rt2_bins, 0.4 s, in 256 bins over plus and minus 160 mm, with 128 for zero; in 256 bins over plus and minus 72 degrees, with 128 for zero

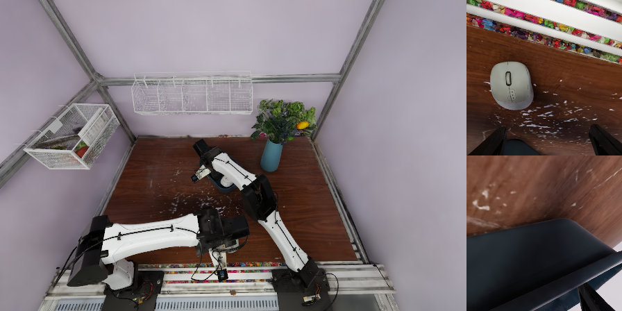R 485 43 55, 48 6 -88, 66 63 40, 64. L 112 5 110, 14 5 -99, -26 97 1, 86. Camera -46 -59 798, 63 0 -78, -1 -100 0

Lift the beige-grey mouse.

0 109 113 160 127 130 120 74 128 128 128 128 128 128 6
